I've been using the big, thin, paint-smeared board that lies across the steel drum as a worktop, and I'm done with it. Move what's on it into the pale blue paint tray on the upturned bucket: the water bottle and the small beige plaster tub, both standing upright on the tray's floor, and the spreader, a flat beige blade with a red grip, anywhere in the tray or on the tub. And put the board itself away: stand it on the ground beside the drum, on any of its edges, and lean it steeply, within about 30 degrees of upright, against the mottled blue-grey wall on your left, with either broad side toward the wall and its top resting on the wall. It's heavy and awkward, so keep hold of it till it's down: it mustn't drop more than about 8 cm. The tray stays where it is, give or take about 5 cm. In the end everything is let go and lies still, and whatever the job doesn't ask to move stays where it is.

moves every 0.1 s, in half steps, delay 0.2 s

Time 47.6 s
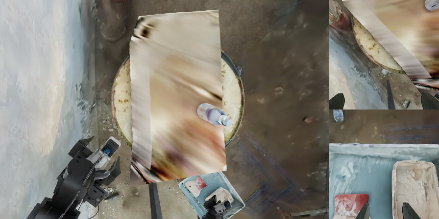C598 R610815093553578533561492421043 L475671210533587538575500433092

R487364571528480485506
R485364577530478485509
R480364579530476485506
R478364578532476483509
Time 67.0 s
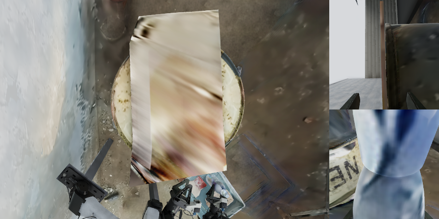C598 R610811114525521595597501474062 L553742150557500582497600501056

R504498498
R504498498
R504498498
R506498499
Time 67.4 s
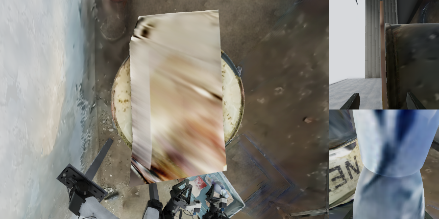C598 R610811114525521595597502474062 L553742150557500582497600501056

R506498499
R506498501
R506498501
R506498501
R506498501
R506498501
R504498500
R504498500
R506504501
R508510501
R506510501
R502516502
R496524504
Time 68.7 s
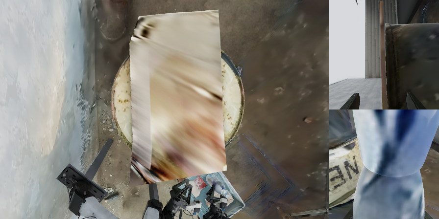C598 R611811114525520595597500474062 L553742150557501582497600501056

R494524503
R486530503
R482534502
R484532502
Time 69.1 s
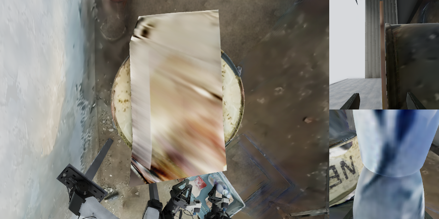C598 R613812113525520595597498474062 L553742150557501582497600501056

R484532502
R486532503
R486530503
R484532504499500506490
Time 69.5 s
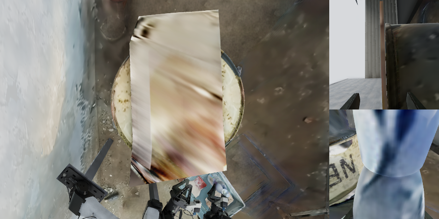C598 R613813113525520595597499474062 L553742150557501582497600501056

R482534504499500506490
R482530502499502506490
R482534502499502508490
R480540502499502508490
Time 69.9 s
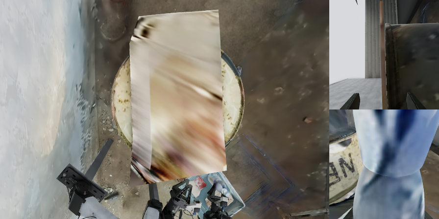C598 R614815113526520595597498474062 L553742150557501582497600501056

R500500500500500500490
R500500500500500500490
hold
hold
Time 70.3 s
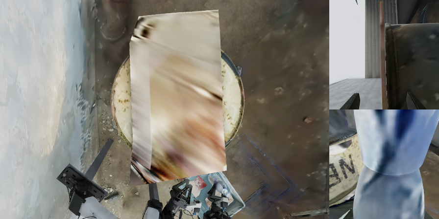C598 R614815113525518595597499475062 L553742150557501582497600501056

R498502502500500500532 L512500525500492500500
R498502502500500500532 L525500553500482500500
R498502502500500500525 L523500552500484500500
R498504500 L517500550500484500500
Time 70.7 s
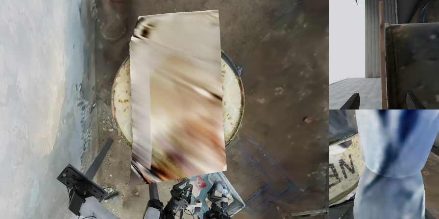C598 R614815113525518595597498475079 L555742152555501583497600502056

R498504500 L518500544500486500500
R498504500 L518500540500490500500
R498504500 L516500542500494500500
R495498487498504502500 L510502523500498500485
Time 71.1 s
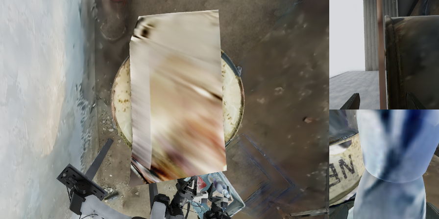C598 R614815113525518595597498475092 L558742160549501587496600501056

R492492475498510502500 L505502507500502500485
R489484463498514502500 L504502498500502500460
R501474450498516498500 L502500498500502500460
R507462442498520496500 L502474502496502496477
